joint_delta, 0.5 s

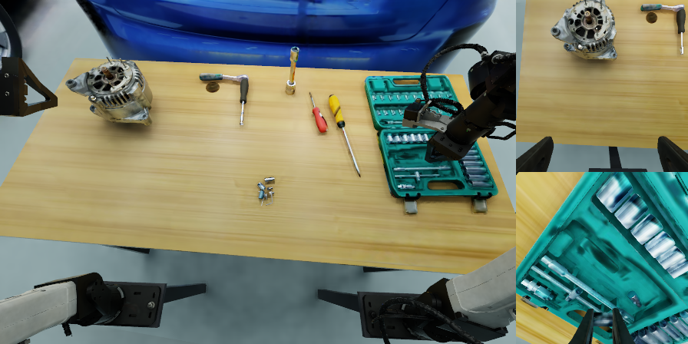R joints -15 113 84 -63 0 -62, 343 -405 63, -4 1 -100, 72 -69 -4, 18. L joints 13 78 98 -83 6 12, 279 357 316, 46 0 -89, -1 -100 -1, 94. Camera 57 -3 575, 41 3 -91, 4 -100 -2

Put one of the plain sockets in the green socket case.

R489533497555498528496
